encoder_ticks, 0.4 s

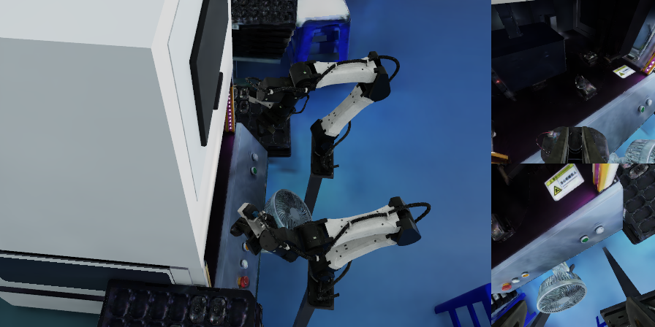R joints 17 59 64 -75 5 49, 200 -182 209, 35 2 -94, -50 -84 -21, 94. L joints 17 39 33 -25 47 23, 253 180 229, 78 -52 -35, -55 -83 2, 13. Camera 186 736 1431, 5 -53 -85, -100 -10 0
2243,2718,2771,1199,2101,2603,94,2243,2491,2418,1765,2579,2305,13

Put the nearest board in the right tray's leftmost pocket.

2362,2908,2815,1174,2007,2961,94,1826,2461,2272,1984,2348,2160,5
